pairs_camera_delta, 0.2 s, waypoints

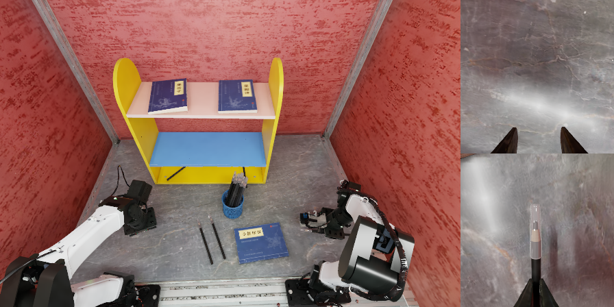R 338 289 815, -17 61 77, 12 -77 63, 7. L -312 267 806, -9 48 87, 93 -27 24, 41. Camera 855, 0 -66 -75

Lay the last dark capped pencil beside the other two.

R: position x=-49 y=-5 z=-23 rotation rx=-0.6 ry=+2.8 rz=+7.0 grip=-7 | L: position x=+0 y=+0 z=+0 rotation rx=+0.0 ry=+0.0 rz=+0.0 grip=+1
